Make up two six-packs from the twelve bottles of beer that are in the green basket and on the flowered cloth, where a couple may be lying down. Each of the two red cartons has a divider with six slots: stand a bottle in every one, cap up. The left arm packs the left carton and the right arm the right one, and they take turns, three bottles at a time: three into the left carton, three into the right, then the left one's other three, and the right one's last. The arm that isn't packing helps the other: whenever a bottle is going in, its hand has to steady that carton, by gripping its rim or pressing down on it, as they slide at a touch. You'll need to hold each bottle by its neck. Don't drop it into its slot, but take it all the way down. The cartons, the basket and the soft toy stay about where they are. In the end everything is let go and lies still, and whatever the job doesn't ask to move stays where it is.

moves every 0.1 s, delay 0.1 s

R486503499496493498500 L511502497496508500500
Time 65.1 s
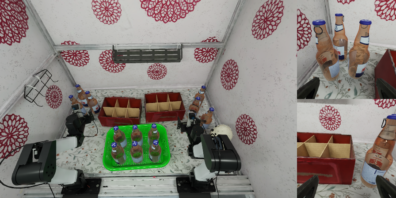C548 R560688378493513599600497507093 L392683387476524594597500524094

R473505499492486495500 L522503495492515500500
R462498500493480493500 L532500491491522500500
R454490503495477492500 L539494489491527501500
R451489505495476492500 L541491487491529501500
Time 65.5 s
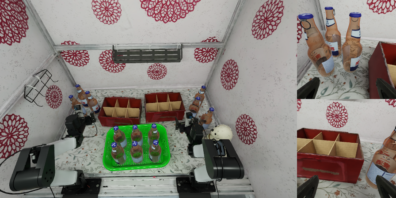C548 R554687378483517597598493518093 L397684384488531594599500513094

R451491505494476492500 L542491486491530501500
R453493505493476492500 L541489484492529501500
R454495504493476491500 L540488481492529501500
R454497503492476491500 L538486479493529502500
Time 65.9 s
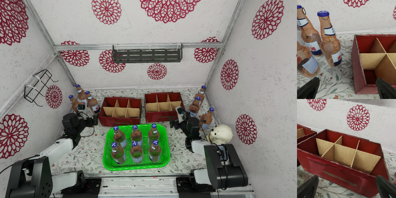C548 R540682380463522590591488540093 L408682380513539591599500486094

R453499502492476491500 L538484477494529502500
R454502501492476491500 L537484474495528502500
R455507500491476491500 L537484472495528502500
R457510498491476490460 L537484470496529502470
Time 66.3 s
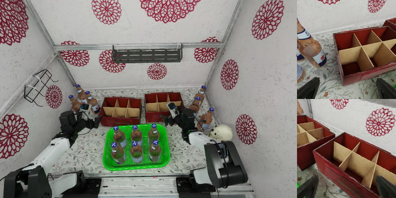C548 R527679383446530579578483560093 L418678375534545583593500462094

R457508497492476490460 L537482468496529502470
R457506496493476490460 L536482466497529501484
R457506494493476490460 L536481463497529501500
R457506492493476491460 L537481461498530500500
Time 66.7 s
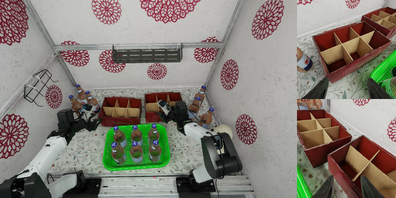C548 R514679384434539564561480576035 L426674367551549570581500441064

R457507489493476491475 L536481460498530500500
R457508486494476491492 L535480460499529500500
R457508484495477491500 L534480459499528500500
R471508486495483493500 L525484468500521499500
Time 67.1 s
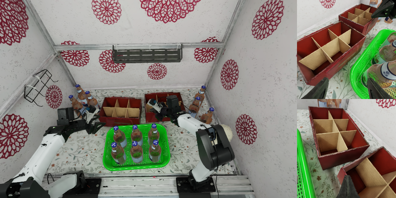C548 R501679384425548547541478588000 L435669358566552554564499423064

R474507487496484494500 L521485470500519498500
R477505489497485494500 L519486472500518498500
R474503490497485495500 L520483473500518498500
R479502490497488497500 L517485479500515498500
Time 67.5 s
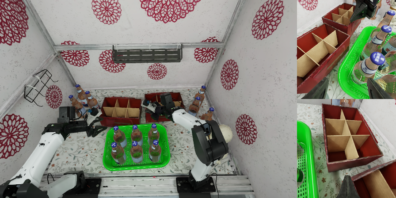C548 R493680382423553535527477594000 L440666351574553542550500413064

R483505490497490497500 L514489481500512497500
R486507492497491498500 L513491483499511497500
R485507493497491498500 L512489484500511497500
R485507493498492498500 L512487485500510497500
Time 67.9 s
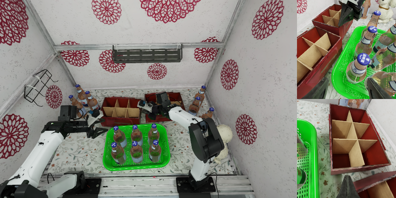C548 R488680381422556529519477595000 L443665347577554535541500409064

R486505493498492499500 L511487487501509497500
R486504494498493499500 L511488486500509497500
R486504495498493499500 L511488487500509497500
R488503495498494499500 L510488489500508497500
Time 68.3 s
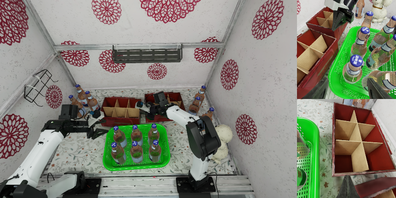C548 R485682380422557525514477596000 L445663345579554530536500407064

R491502494498495500500 L508490491500506496500
R494502495498496500500 L506491492500505496500
R495501495498496500500 L506492493500504496500
R495501495497496500500 L505492493500504496500
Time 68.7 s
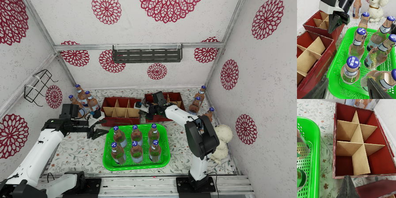C548 R484682380422558524512476596000 L446662344579554528533500406064

R495501496497497501500 L505492494500504496500
R495501496498497501500 L504492495500503497500
R497502496 L503494497
R498501497 L502497498
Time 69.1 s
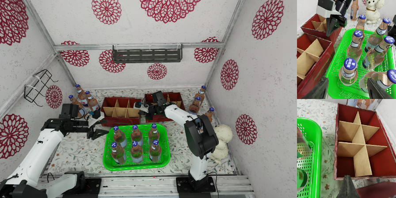C548 R483682380421558521510478597000 L447661343582552526531500405064

hold
hold
hold
hold
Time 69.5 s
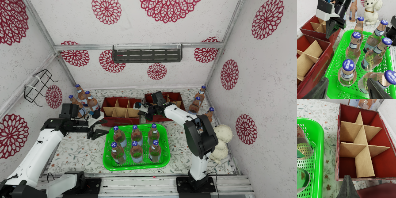C548 R483683379421558520509479597000 L448660342582551525530499405064

L508509510503498500500
L515518519506496499500
L515521521506495499500
L513528518504494501500
L514529515503494501500
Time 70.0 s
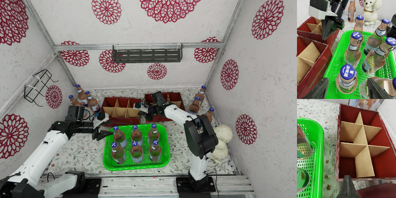C548 R483683379421558520509479597000 L453665344584549524528500404064

L512528511502495502500
L509528506499496502500
L506526505498496502500
L503522504498497502486
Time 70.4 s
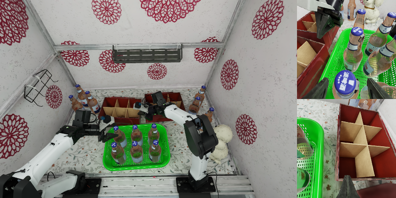C548 R483683379421558520509479597000 L458673344584549524527500404064

L500517505498496503486
L497509507500496502492
L497508505500496502500
L497508505500496502500
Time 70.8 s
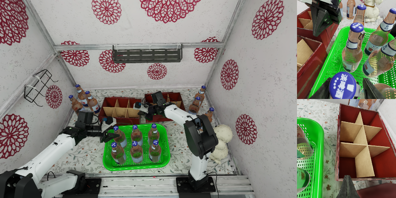C548 R483683379421558520509479597000 L459676344584550523527499404051

L496509505499496502500
L497508504499497502460
L498505503499498502460
L498504500499498501463
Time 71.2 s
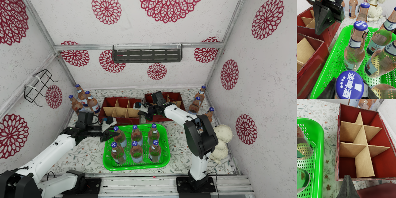C548 R483683379421558520509479597000 L459677345583550525529500404037

L498504500500499501464
L498504500500499501464
L501491500505502498490
L504478501509505494490
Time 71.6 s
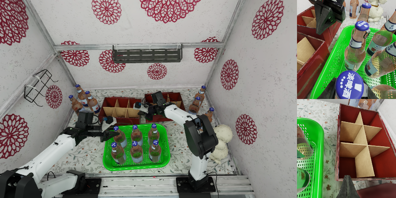C548 R483683379421558520509479597000 L459677345583550525530499405036

L505464500510505494490
L506450499510506494490
L505431498508505494490
L505413498507504494490
L508416501511505492490
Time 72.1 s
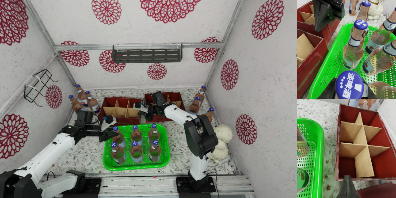C548 R483683379421558520509479597000 L458674344580555523531495405036

L510428503514506490490
L511427506514505489490
L511417508512504490490
L512417509514504489490
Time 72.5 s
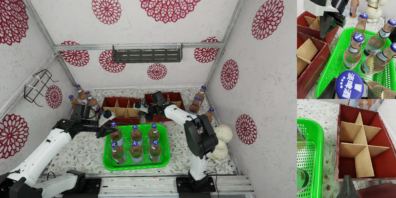C548 R483683379421558520509479597000 L457665345579557523532493406036

L512423508517505488490
L512425509515504489490
L511422512511503490490
L512425511512503490490
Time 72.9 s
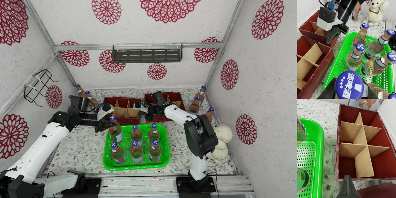C548 R483683379421558520509478597000 L457655348577558524534493406036

L513419514514503489490
L514419514513502490490
L513429510511503490490
L515425515515503489490
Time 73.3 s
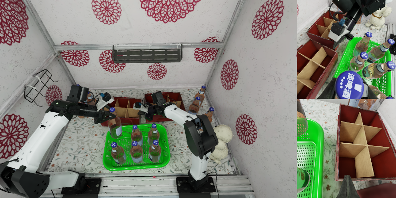C548 R483683379421558520509478597000 L458645354576560526537493408036

L516422517516504489490
L515428513516504488490
L514435507517505488490
L511445496516505488490
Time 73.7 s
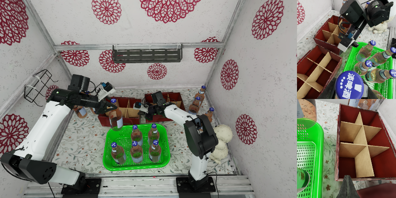C548 R483683379421558520509478597000 L460638361575560528539494408036

L510448493515505488490
L511447495516506488490
L511446496517506488490
L511447496517506488490
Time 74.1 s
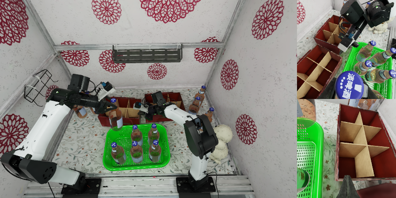C548 R483683379421558520509478597000 L460637361574560528540494409036

L510454496515506489490
L509465495512506490490
L508475495509505492490
L506484497506504494490
